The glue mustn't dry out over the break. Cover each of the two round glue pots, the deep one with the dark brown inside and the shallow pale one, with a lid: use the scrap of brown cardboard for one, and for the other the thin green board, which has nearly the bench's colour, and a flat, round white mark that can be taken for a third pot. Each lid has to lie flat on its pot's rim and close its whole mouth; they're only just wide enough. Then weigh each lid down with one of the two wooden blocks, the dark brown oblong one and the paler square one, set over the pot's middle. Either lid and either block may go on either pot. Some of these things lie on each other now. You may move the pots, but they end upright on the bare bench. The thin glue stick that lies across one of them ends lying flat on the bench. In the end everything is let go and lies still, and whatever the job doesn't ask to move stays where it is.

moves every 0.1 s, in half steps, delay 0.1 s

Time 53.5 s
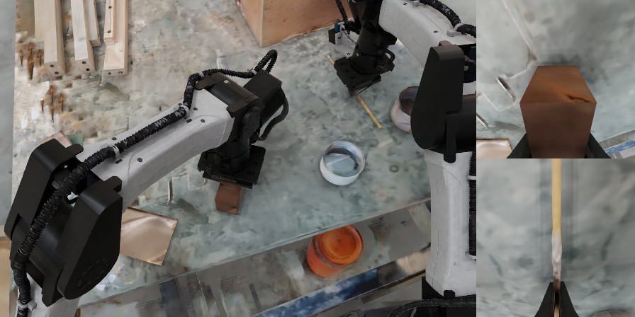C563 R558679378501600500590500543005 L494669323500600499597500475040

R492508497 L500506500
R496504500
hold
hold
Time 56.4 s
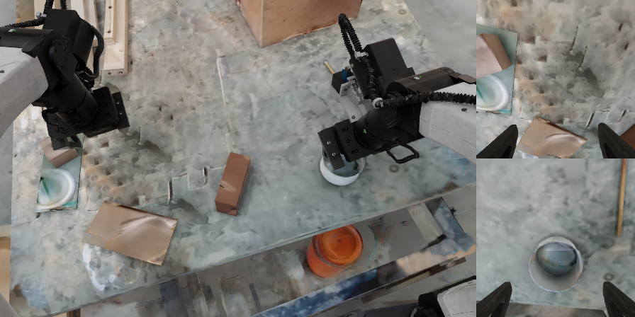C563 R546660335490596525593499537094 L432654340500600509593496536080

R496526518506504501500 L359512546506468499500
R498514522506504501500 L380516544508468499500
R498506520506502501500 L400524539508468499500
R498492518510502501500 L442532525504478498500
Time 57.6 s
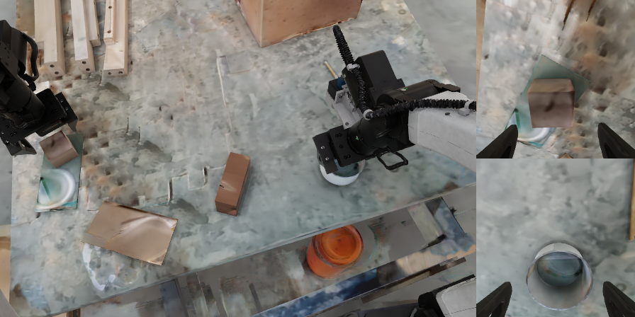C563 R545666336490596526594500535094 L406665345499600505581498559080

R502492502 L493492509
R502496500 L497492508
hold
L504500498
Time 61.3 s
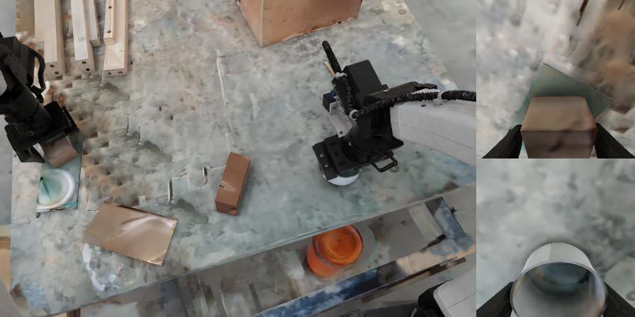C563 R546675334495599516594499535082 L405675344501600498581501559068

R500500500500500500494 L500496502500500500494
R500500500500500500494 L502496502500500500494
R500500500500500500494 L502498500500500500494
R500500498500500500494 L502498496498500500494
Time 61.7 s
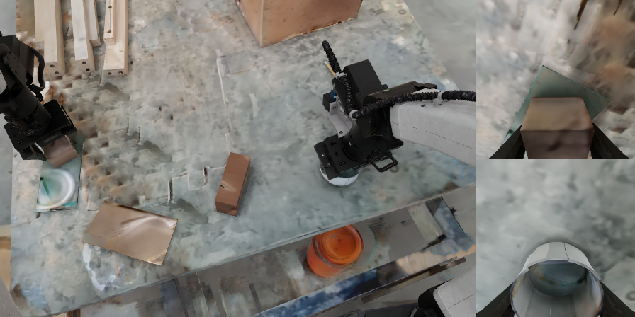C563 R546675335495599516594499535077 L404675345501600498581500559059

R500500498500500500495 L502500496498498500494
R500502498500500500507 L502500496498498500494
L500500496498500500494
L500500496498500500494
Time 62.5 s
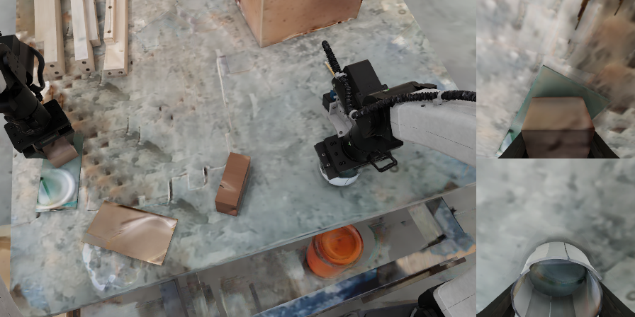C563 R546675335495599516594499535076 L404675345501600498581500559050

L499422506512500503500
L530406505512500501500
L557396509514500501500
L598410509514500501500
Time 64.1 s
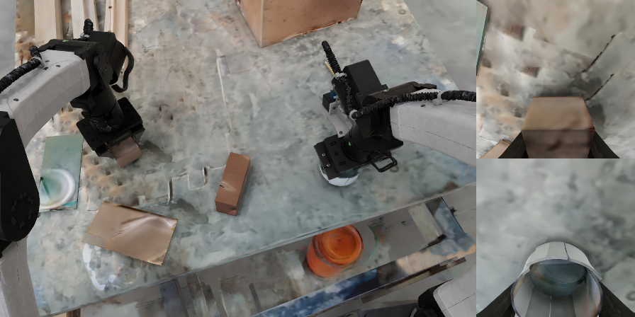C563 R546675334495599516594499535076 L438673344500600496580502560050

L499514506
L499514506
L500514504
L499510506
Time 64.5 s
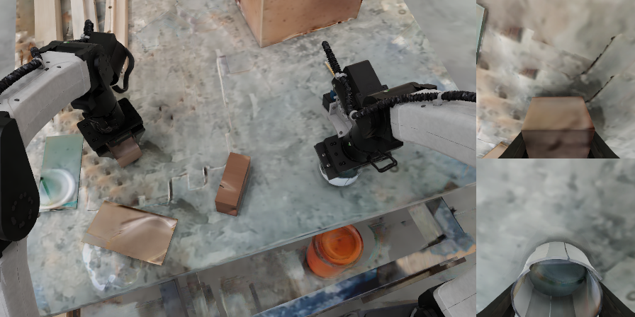C563 R546675334495599516594499535076 L438674344500600496580502560050

L499506506
L499500506
hold
hold
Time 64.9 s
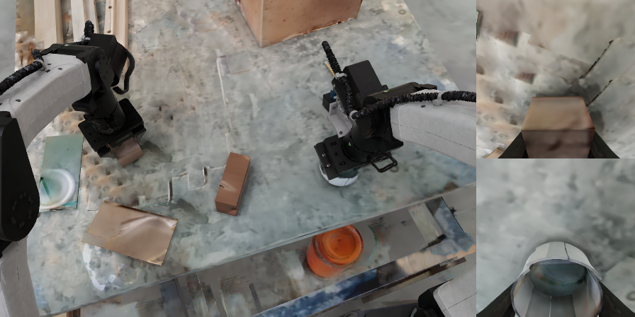C563 R546675334495599516594499535076 L438675345500600498580501560050

hold
hold
R500466504506500503500 L498500498500500500540
R497430508512500505500 L498500498500500500540
R475400506510500505500 L498500498500500500527
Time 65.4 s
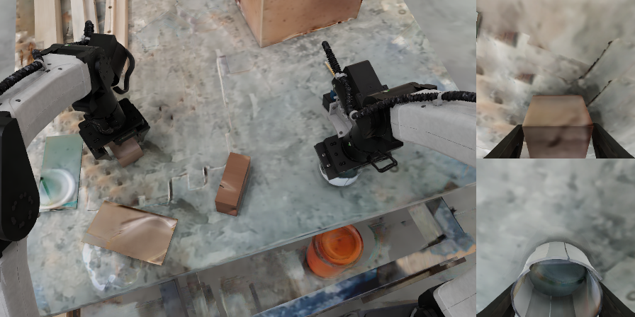C563 R546674334495599516594499535076 L438675345500600498580501560078

R453378510510500505500 L500498500500500500505
R414390515504500502500 L499464508510500499500
R395414509498502500500 L501432514518500498500
R383432502494506497500 L503418516522500498500
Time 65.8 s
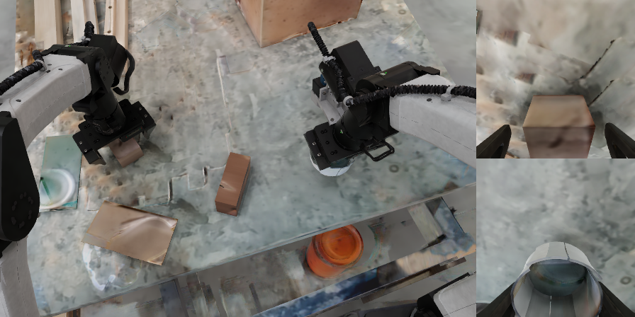C563 R537661335493598519592499538076 L438675345500600498580501560093

R380446500492510495500 L502408518524500496500
R379448502494512497500 L501410516524502498500
R375444507498512498500 L501420512520502498500
R375452507500512498500 L477428506516514501500
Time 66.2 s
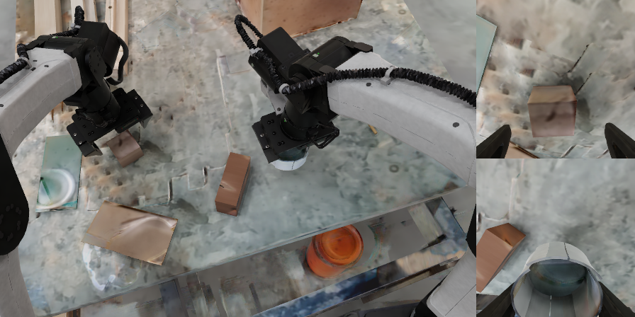C563 R515654334493599516592500540076 L438667347501600506580495560093

R373462507500512498500 L456430502512524503500
R373478503500512498500 L430440498509534507500
R373488505498510498500 L406448494507538509500
R379510506500510496500 L394458491505544508500
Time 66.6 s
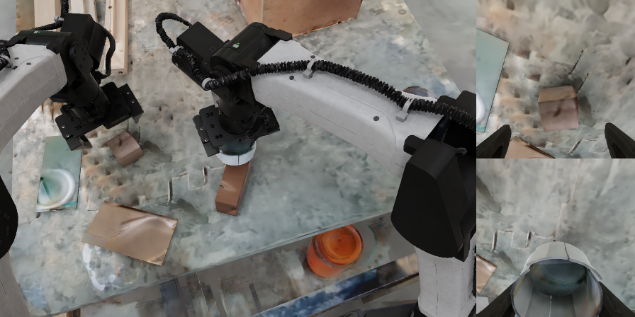C563 R488651335493598516592500539076 L431662348501599510587494550093

R383528504500510496500 L393466485505548510500
R414560501498508496500 L395478481503550510500
R438584501498508496500 L399486481503552510500
R471560506502508500500 L417514487499548508500
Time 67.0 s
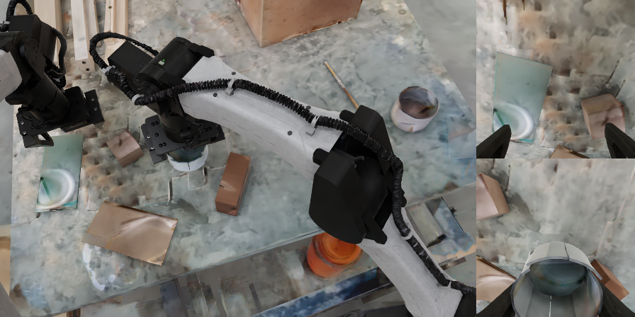C563 R471661333496599514592498538076 L414663345500600508595498532093

R476524518511506511500 L433542490497544506500
R480508524513506515500 L458548494496536504500
R476500526515504515500 L474550500498530502500
R473502528513504515500 L484542503498520502500
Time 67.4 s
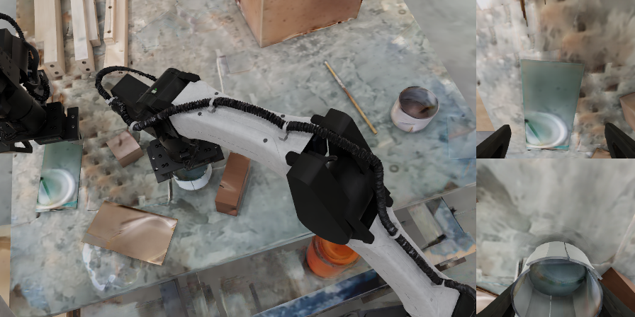C563 R473672332500599512593495536076 L406669342499600504599500516093

R478518526509502509500 L490530503498514500500
R482512523507502507500 L490516505500508500500
R482504521507502507500 L490510505
R482504521507502507500 L490504505
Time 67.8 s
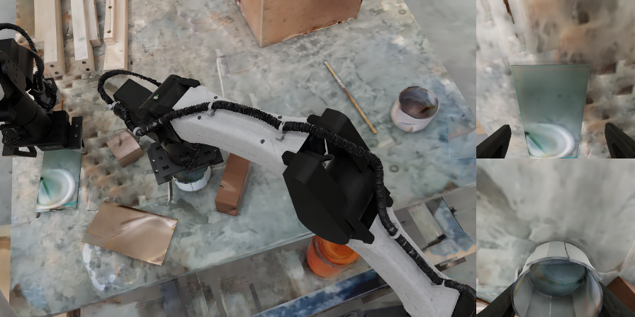C563 R471674333498599513593497536076 L406673342500600503599500510093

R486504519506502505500 L490502503
R488502517506502505500 L490502503
R491502515506502505500 L490504503
R491502515506502505500 L492504503
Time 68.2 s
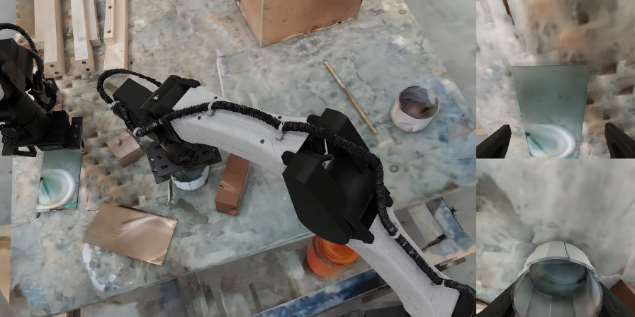C563 R471674333497599514593498536076 L406673342500600503600500510093

R495502512 L496502502
R497502506
hold
hold
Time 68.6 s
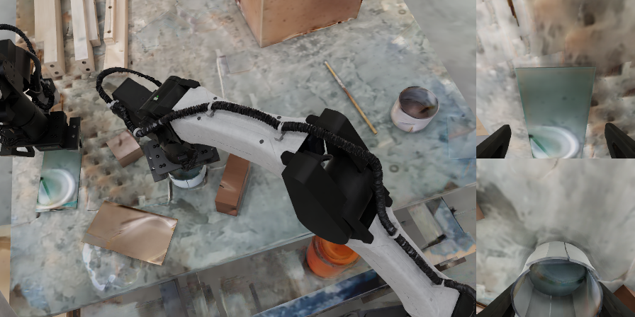C563 R470674334496599516593498535076 L405673342500600504600500510093

hold
R498500502500500500519
R500500502500500500519
R500498500500500500511
R498494500
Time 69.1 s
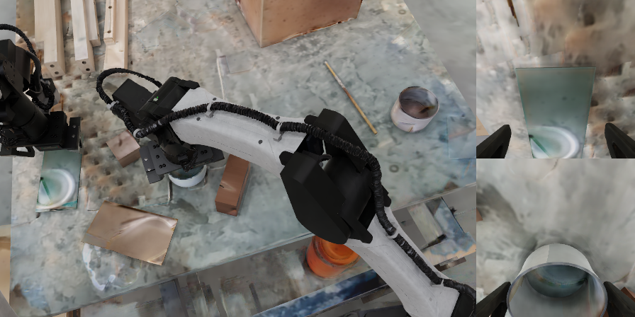C563 R469675334496599516594498535094 L405673342500600504600500510093

R494450503505500508500
R489406507511500517500
R487388507512500521500
R487370507516500523500
R487368507516498523500
R490380505514496521500
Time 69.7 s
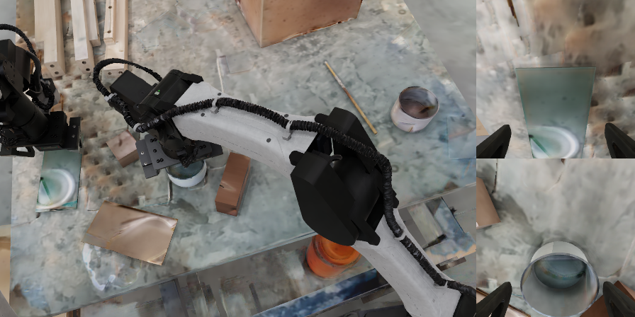C563 R468668335491598519594501535094 L405673342500600504600500510093

R475404482509476515500
R461418460507458511500
R438452428503440506500
R420488399498428500500
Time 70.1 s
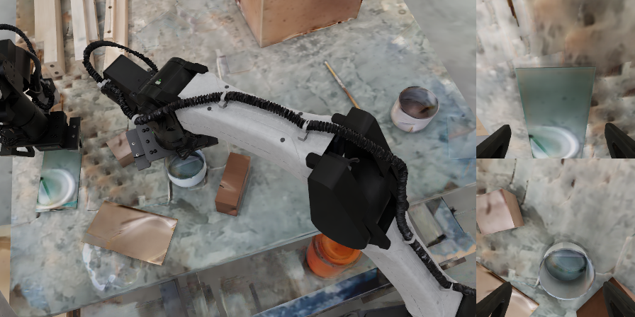C563 R465660335485596523591504542094 L405673342500600504600500510093

R410502380498422502500 L500506500498500500500
R406512379498420502500 L498514498
R410526384500422502500 L498522498494500499500
R405526393503422508500 L498528496492500499500
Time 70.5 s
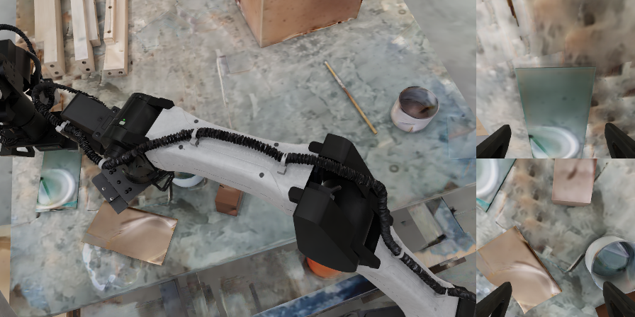C563 R451662316478596517567502574094 L405674342500600503600500510093

R408532404505424510500 L499530494492500497500
R409534412507424515500 L498524496494500499500
R427538443507436517500 L498518498
R446540469505448516500 L496516498496500500500
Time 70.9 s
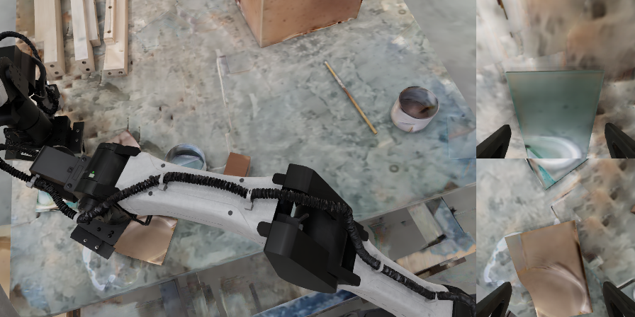C563 R441669304473596512543500590094 L405677342500600500600500510093

R468534493503464514500 L498516496
R484532505499476510500 L499516494
R489524509497484508500 L498512496
R491518511497488508500 L498510496
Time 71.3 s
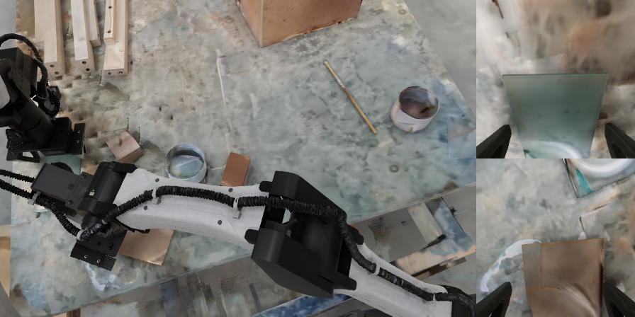C563 R437675302468594511528499596094 L405679342500600500600500510093

R494514505495490506500 L499510494
R494512497496490504500 L499510494
R495508494494490503500 L499510494
R495506494494492503500 L499510492
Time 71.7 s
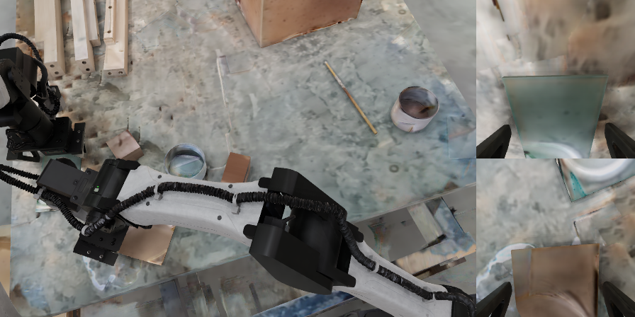C563 R437676304467594511528498596094 L405679342500600500600500510093

R495506494494492503500 L499508494
R495506494494492503500 L498504496
R496504496496494504500 L498504496
R498504496 L498504496
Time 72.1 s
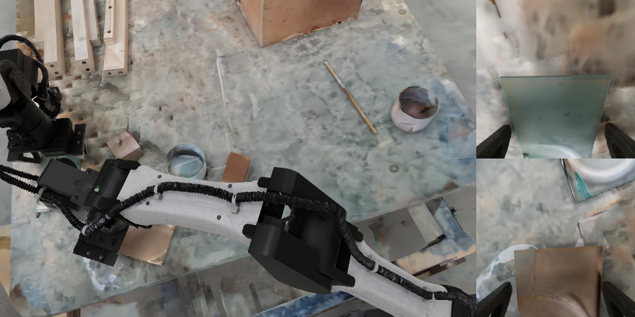C563 R436676303466594509525500597094 L405680342500600500600500510093

L498504496
L498504496
R498494500 L498504496
R500496500 L498504496
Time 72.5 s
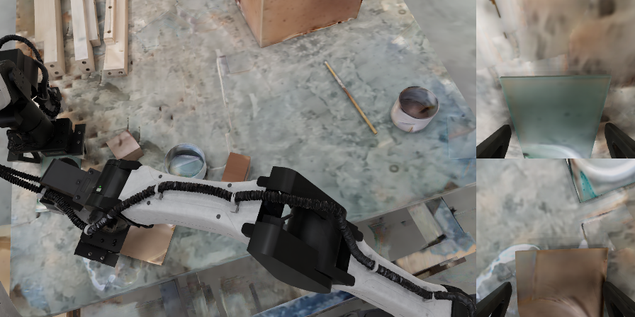C563 R436677303465593507524501597094 L405680342500600500600500510093

R500496500 L498504496
R500496500 L498504496
R500496500 L498504496
R500496500 L498504496
R502496500 L498504496
R501494506 L498504496496500500495
R503494510 L498504496496500500495
R503492516 L500504496496500500490
R504492520 L502502496496500500490
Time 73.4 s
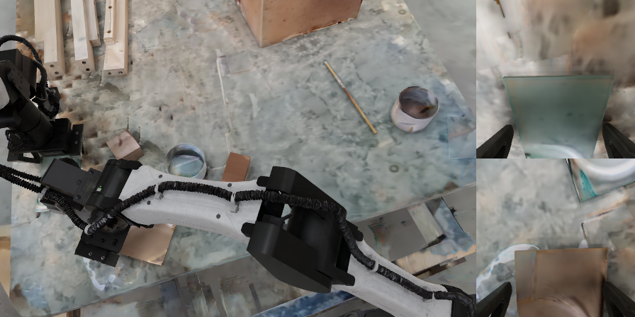C563 R437677303465593507524501597094 L404680342500600500600500510087

R504496518 L504502496496500500490
R503498514498498502500 L504502496498500498490
R501504508 L504502496498500498490
R500508504496496502500 L504502496498500500495
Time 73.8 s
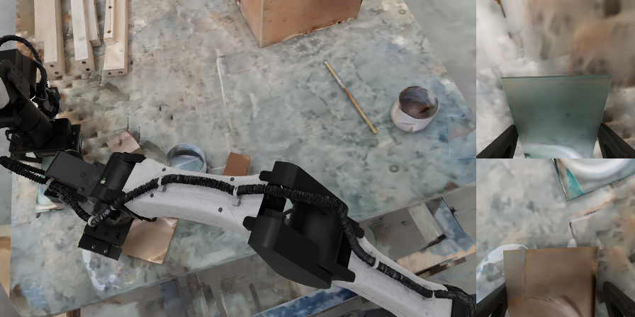C563 R437677306465593508525501597094 L404680342500600499600500510079

R500512502 L502502496498500500495
R498514500 L502502496498500500495
R500516500 L504502496498500500505
R500516500 L504502496
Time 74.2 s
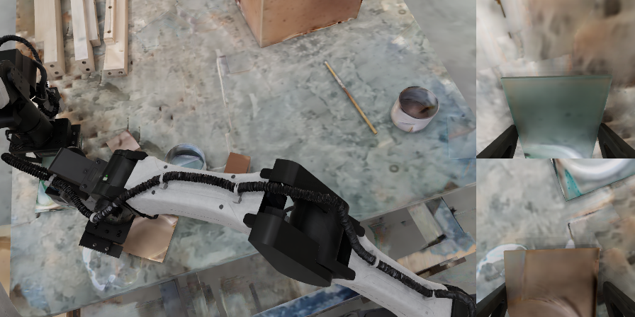C563 R437677306464593507524502597094 L404680342500600499600500510079

R500516500 L504502496
R500514500 L504502496
R500514500 L502502496
R500514500 L502502496
R500514500 L502502496
R502514500 L504502496
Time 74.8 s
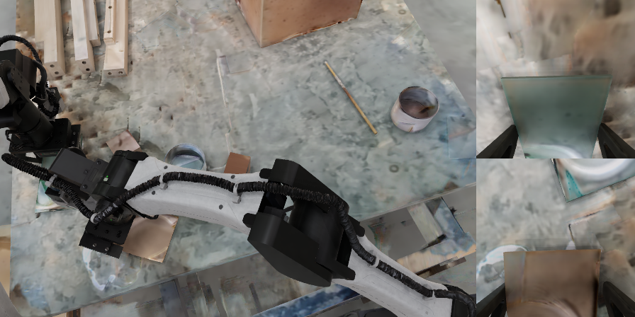C563 R437678306464593506524503597094 L404680342500600499600500510079

R502510500 L504502496
R500504500 L504502496
L502502496
L502502496
L502502496
L502502496
L502502496
R500502500498500500495 L504502496
R500502500498500500495 L502502496
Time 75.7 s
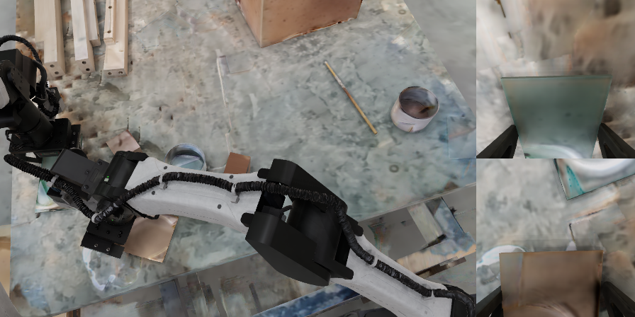C563 R437679306464593506523503597093 L404680342500600499600500510079

R500502498498500500490 L502502496
R500502498498500500490 L502502496
R500502498498500500495 L504502496
R500502496498500500495 L504502496
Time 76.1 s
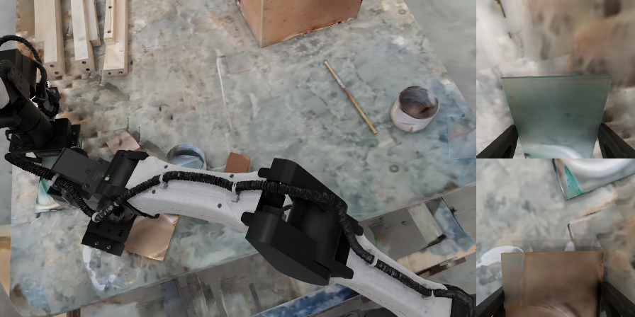C563 R437679307464593506523503597090 L404680342500600499600500510079

R496456498502500504495 L504502496
R492412499503500510505 L502502496
R494388499503500510500 L502502496
R496368502503500508500 L502502496
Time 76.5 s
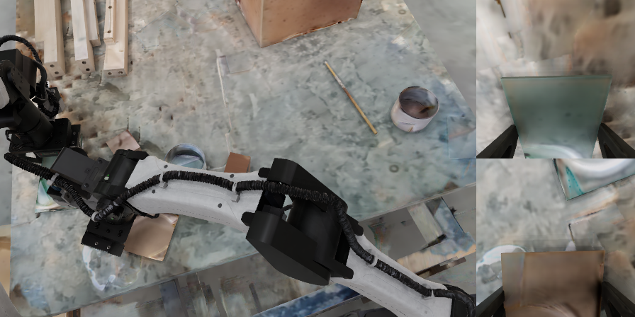C563 R437678306464593505523504597090 L404680342500600499600500510079

R502372500504502504500 L504502496
R510386499502502500500 L504502496
R555374513500518500500 L502502496
R596352528500532504500 L502502496
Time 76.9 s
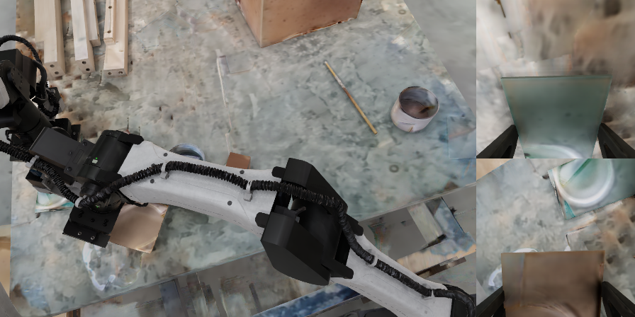C563 R435665307460592506523504597090 L404680342500600499600500510079

R634368548500542502500 L502502496
R643370565503546506500 L504502496
R640396570507546507500 L504502496
R632432570508542505500 L504502496
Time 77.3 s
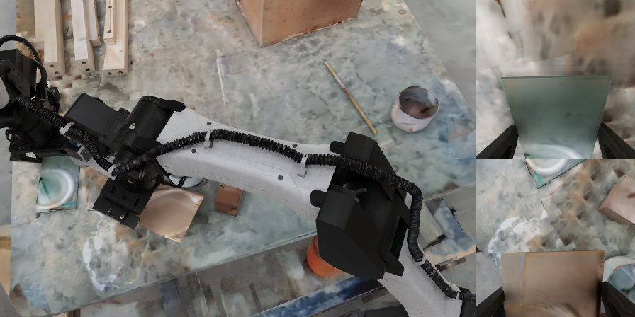C563 R457653314467594508541507591090 L404680342500600499600500510079

R631452568510540503500 L502502496
R628452569512538505500 L502502496
R628442573515538507500 L502502496
R628436575517536508500 L502502496
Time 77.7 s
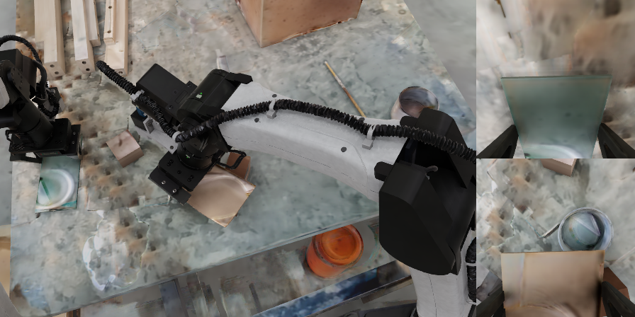C563 R479655323473596510558508581090 L404680342500600499600500510079

R628440573517536508500 L502502496
R630448570518534504500 L504502496
R633454568518532502500 L504502496
R633454566518530502500 L502502496
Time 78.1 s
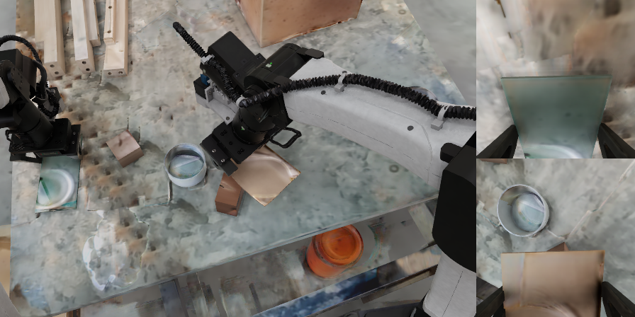C563 R497654333476596514571508570090 L404680342500600499600500510079

R637456566518528500500 L502502496
R637456564518526500500 L502502496
R635458562518526500500 L502502496
R633460560518524498500 L504502496
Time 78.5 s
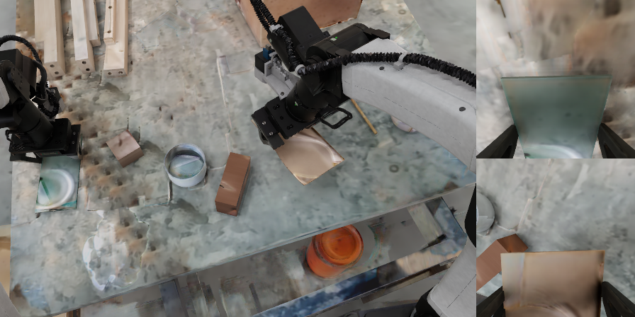C563 R519654344480596519583506556090 L404680342500600499600500510079

R633478558514524495500 L504502496
R631494558508524495500 L502502496
R632494556508524495500 L502502496
R631492558508524497500 L502502496
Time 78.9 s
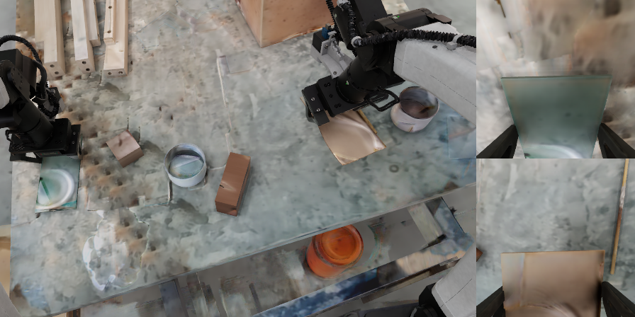C563 R542655354485596523591504541090 L404680342500600499600500510079

R627488559510524497500 L502502496
R625478567514524499500 L504502496
R622470573518526500500 L504502496
R624470575520526500500 L502502496
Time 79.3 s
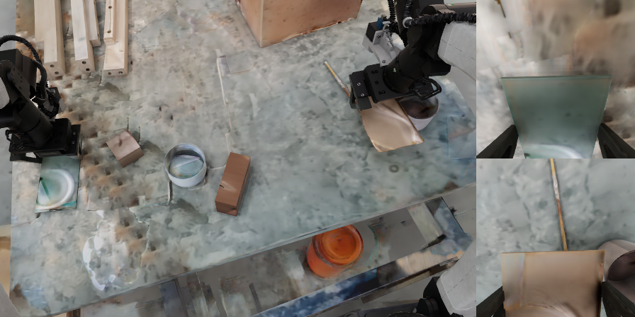C563 R564658362490597524597504525090 L404680342500600499600500510079

R616478570518530500500 L502502496
R611482566518532500500 L502502496
R572488548516526499500 L504502496
R541490536516520499500 L504502496
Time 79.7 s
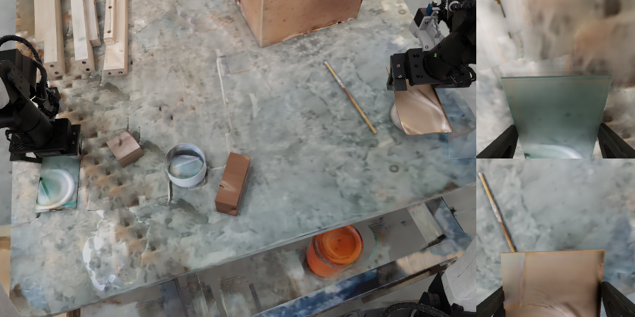C563 R585661371494596529600504507090 L404680342500600499600500510079

R514488523514512499500 L504502496
R502488518514508499500 L502502496
R499490510510506499500 L502502496
R497490506506506499500 L502502496
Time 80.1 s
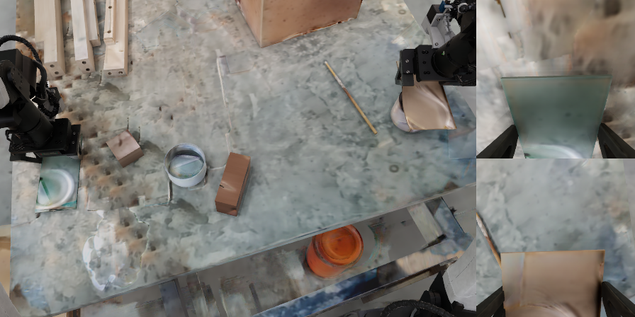C563 R587662374495594533600504503090 L404680342500600499600500510079

R497486506506506499500 L504502496
R498484504506504499500 L504502496
R500484504506504499500 L502502496
R498484502504504498500 L502502496
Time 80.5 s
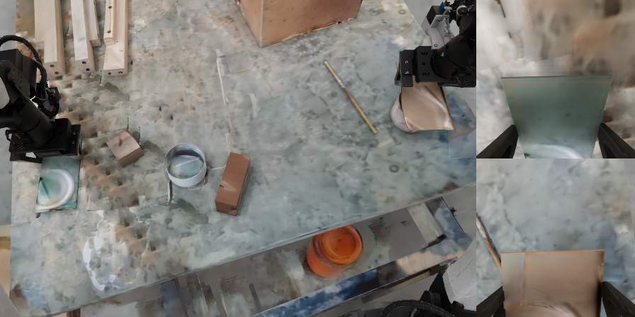C563 R587662374495594533600504503090 L404680342500600499600500510079

R500484502504504498500 L502502496
R500484500 L504502496
R500486500 L504502496
R500484500 L502502496
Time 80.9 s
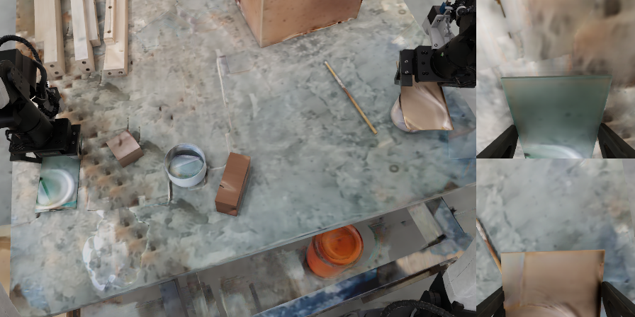C563 R587663374495594533600505501090 L404680342500600499600500510079

R502482502 L502502496
R500482502 L502502496
R502484502 L502502496
R502488502 L504502496
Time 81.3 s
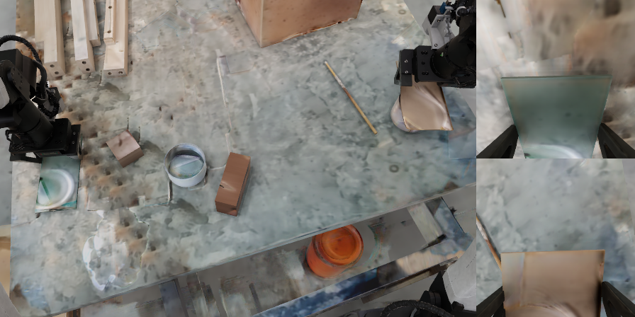C563 R587661374496594535600505501090 L404680342500600499600500510079

R502494500 L504502496
L502502496
L502502496
L502502496
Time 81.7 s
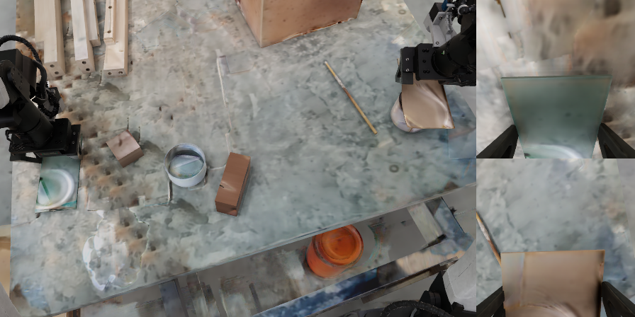C563 R587660374496594535600504501090 L404680342500600499600500510079

R500502500 L502462502504500500500
R500504502 L501420508510500501500
R500508502 L516382503512506501500
R502510502 L528348502514510501500
R502514500 L564338498518520502500
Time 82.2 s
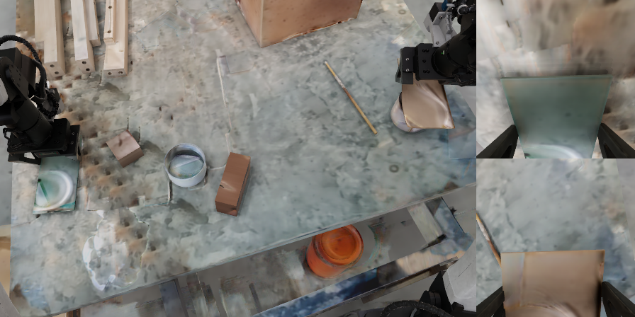C563 R587660374496593535600504501090 L405677340501600496600500510079

R502518500 L599340493520526502500
R502520498 L632374479516532501500
R502520500 L643406472512532499500
R502522500 L639436466510528499500
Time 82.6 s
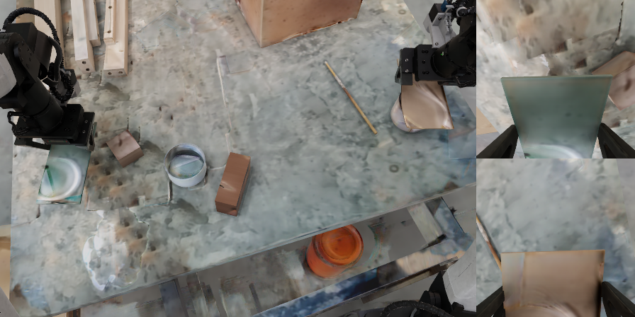C563 R587661375496593536600504501090 L423661339500600500600500492079

R502522500 L636456462508524499500
R502522500 L636464462510522497500
R502522498 L635466468512520497500
R502522498 L633484471510520497500
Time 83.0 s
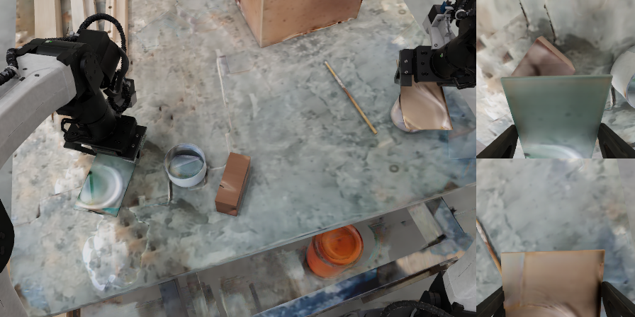C563 R587662375497593537600503501090 L445663332499600495597500476079

R502520498 L630500477508520497500
R502518498 L606504485508518497500
R502518498 L585506493510516495500
R502518498 L550496506510508495500
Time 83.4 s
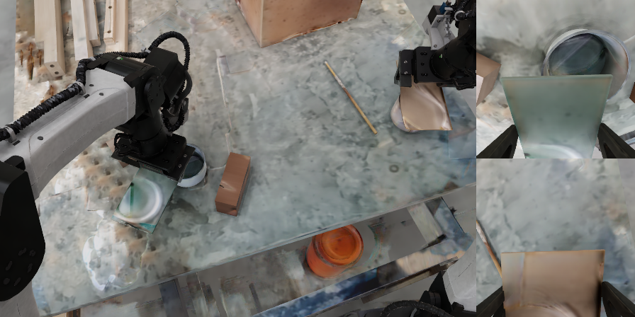C563 R587662375497593537600503501090 L461665326497600494593500463079

R502518498 L529482515515502493500
R502518498 L517478518513500493500
R500516498 L515478517513498493500
R500516498 L515478515513498493500
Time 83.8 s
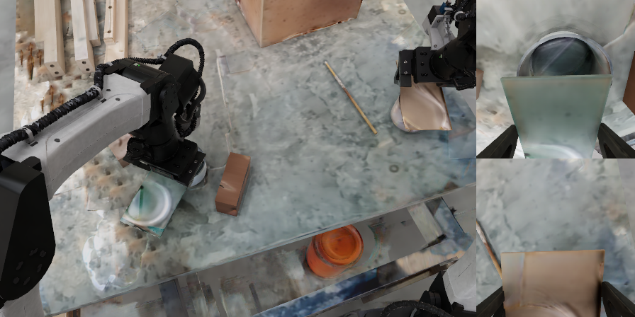C563 R587662375497593537600503501090 L464667326497600494592500461079

R500516498 L515478515513498493500
R500512498 L513478515512500495500
R500506498 L511478511510500495500
L509478507508500497500
